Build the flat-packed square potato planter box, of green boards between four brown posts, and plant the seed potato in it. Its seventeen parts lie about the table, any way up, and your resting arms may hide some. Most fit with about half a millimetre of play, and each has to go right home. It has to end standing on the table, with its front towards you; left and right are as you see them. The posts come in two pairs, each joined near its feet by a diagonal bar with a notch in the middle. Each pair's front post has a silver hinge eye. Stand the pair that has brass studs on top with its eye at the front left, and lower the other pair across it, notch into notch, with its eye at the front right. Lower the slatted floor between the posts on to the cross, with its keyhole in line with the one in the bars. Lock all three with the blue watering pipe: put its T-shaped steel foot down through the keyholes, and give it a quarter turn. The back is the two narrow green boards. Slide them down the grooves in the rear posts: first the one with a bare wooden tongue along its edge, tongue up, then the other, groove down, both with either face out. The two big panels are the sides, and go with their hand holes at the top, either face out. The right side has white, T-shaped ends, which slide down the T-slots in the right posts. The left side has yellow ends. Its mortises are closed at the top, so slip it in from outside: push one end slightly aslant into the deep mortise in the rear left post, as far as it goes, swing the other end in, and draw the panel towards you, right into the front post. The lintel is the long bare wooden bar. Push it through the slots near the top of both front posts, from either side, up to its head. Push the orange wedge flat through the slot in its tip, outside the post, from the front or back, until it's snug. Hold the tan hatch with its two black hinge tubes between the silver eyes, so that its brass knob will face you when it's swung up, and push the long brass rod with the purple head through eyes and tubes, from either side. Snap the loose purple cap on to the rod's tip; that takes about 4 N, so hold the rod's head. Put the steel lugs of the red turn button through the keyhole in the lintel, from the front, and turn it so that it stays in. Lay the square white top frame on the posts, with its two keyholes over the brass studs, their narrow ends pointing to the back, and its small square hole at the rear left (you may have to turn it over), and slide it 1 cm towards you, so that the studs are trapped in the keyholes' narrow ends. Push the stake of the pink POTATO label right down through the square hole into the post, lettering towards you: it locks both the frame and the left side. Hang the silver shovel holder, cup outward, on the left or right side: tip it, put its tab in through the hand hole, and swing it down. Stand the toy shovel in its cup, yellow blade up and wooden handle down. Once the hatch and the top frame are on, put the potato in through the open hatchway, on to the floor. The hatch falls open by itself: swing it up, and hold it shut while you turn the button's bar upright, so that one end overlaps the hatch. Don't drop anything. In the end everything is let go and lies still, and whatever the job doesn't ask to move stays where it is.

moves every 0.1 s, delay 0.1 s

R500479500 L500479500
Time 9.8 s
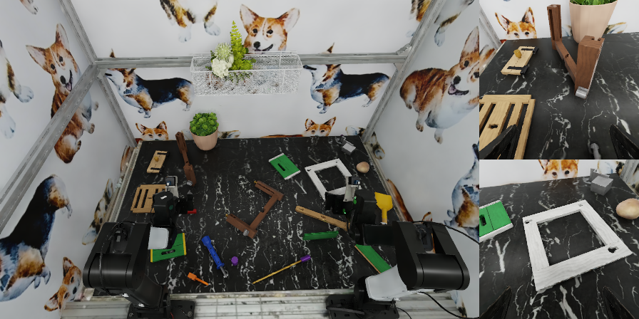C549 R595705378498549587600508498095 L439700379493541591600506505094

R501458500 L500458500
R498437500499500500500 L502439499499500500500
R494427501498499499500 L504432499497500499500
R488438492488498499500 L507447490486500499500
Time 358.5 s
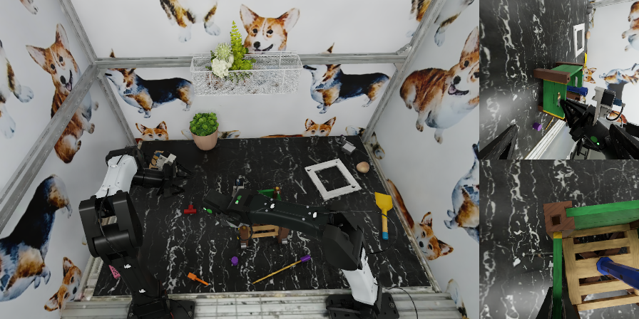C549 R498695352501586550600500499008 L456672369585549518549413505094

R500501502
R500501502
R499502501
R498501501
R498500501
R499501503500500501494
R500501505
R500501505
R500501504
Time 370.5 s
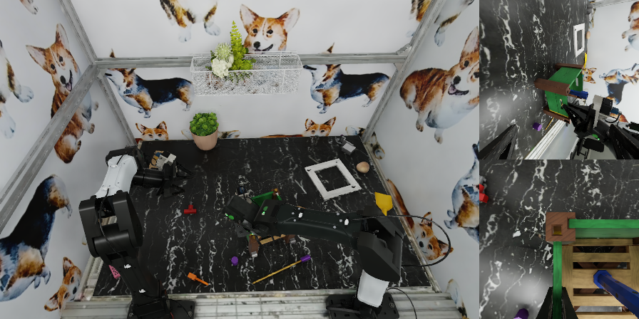C549 R504695345482586548594501534008 L456672369585549518550413505094

R500499497
R500499498
hold
hold
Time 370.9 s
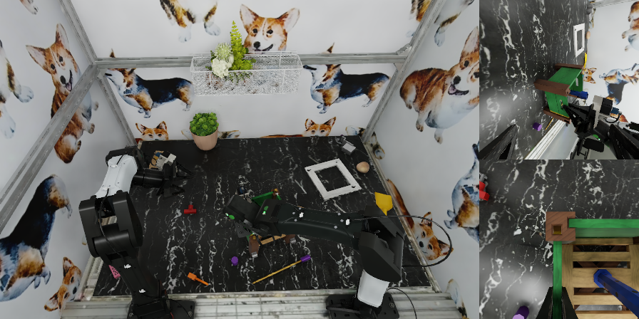C549 R504695345482586547594501535008 L456672369585549518550413505094

hold
R500500502
R499499504501500499494
R499500503
R498500503
R498500503
R498500503
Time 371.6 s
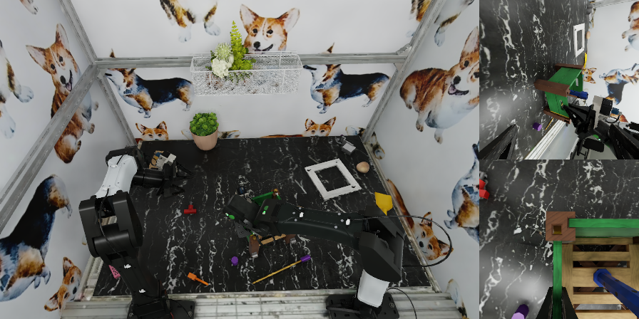C549 R504695345482587546594501535008 L456672369585549518550413505094

R498500503
R498500503
R498500503
R498500504
R498500504
R498501504
R498501504
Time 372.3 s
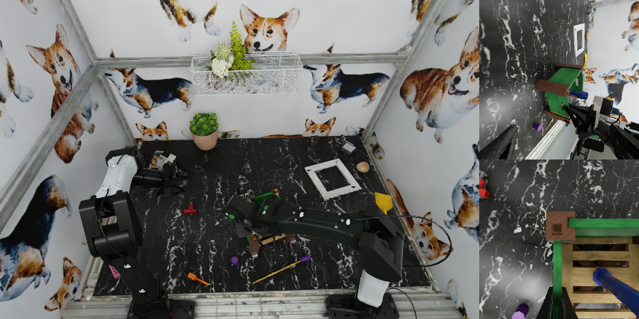C549 R504694344482587546594501535008 L456672369585549518550413505094

R498501503
R498500503
R498501503
R499500503
R499500502
hold
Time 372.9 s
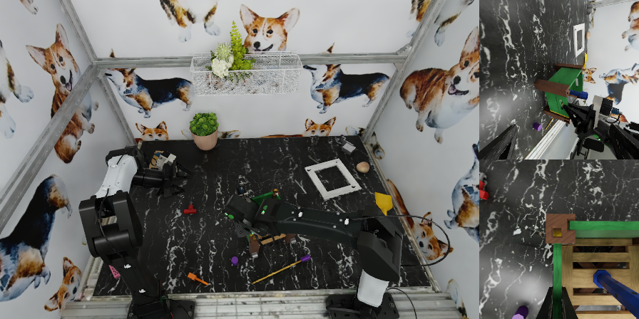C549 R504695345482586547594500535008 L456672369585549518550413505094

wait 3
R500500499501499501494
R499500498
R499501498
hold
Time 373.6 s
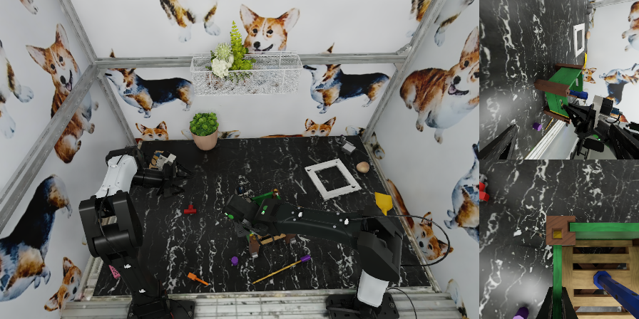C549 R504695345482586547594500535008 L456672369585549518550413505094

hold
hold
R501501498
R501500496501498500494
R502500494
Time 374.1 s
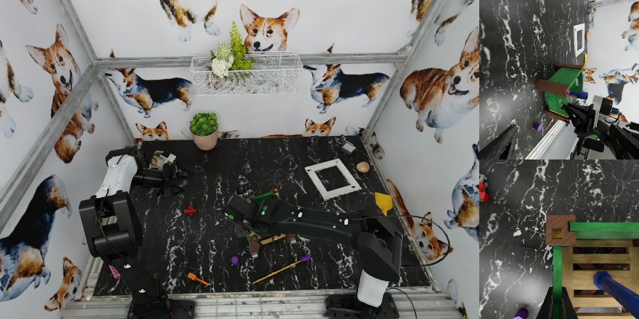C549 R504695345482586548594500535008 L456672369585549518550413505094

R503500493
R504500491
R504500489
R504499490
